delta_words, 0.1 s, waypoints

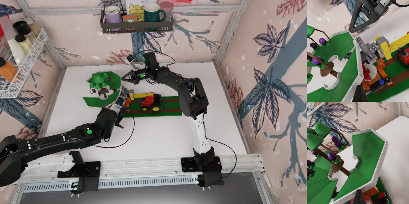R -160 687 611, -96 29 -3, 13 49 86, 0. L -186 695 448, 7 29 95, 86 48 -21, 0. Camera 893, 0 83 55, 100 0 0

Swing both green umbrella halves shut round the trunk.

R left 13 down 9 away 3 open 1 L left 7 down 1 away 3 cw 1 tipleft 1
